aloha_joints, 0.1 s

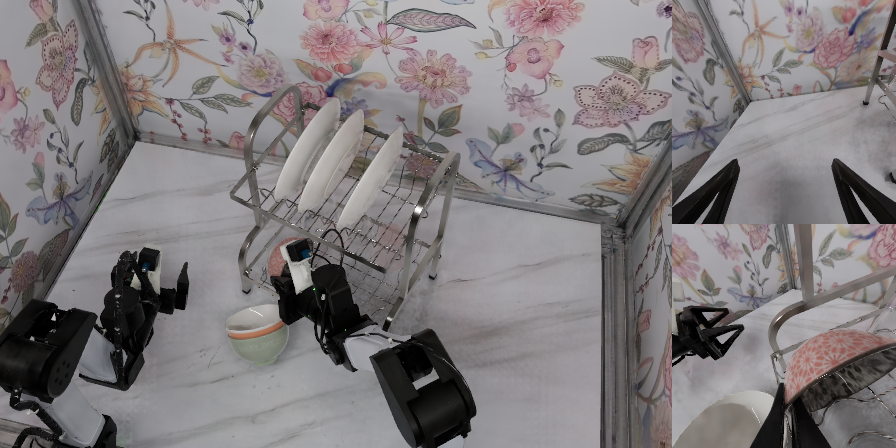R joints 41 115 61 33 -17 9, 377 92 117, 48 81 -33, 78 -57 -25, 5. L joints -2 91 11 71 -8 9, 363 323 112, 98 13 -16, 10 -98 -18, 94. Camera -251 -175 1204, 58 14 -80, 24 -97 0
[-0.028, 1.590, 0.191, 1.232, -0.136, 0.157, 1.00, 0.722, 2.002, 1.071, 0.579, -0.293, 0.156, 0.06]

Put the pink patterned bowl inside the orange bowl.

[-0.028, 1.590, 0.191, 1.232, -0.136, 0.157, 1.00, 0.722, 1.991, 1.081, 0.644, -0.321, 0.159, 0.00]
